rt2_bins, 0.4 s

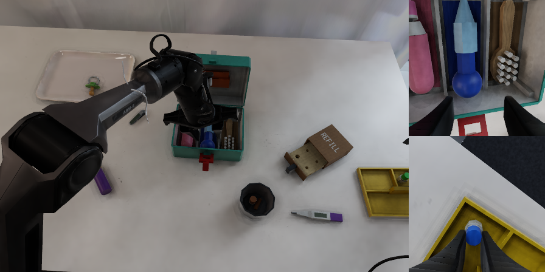R 300 -497 33, 10 -15 -98, -85 -53 0, 14. L 363 17 84, -5 -24 -97, -2 -97 24, 46. Camera 6 10 693, 50 2 -87, 5 -100 1

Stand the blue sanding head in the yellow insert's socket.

0 129 128 130 127 128 129 180 128 128 128 128 128 128 140
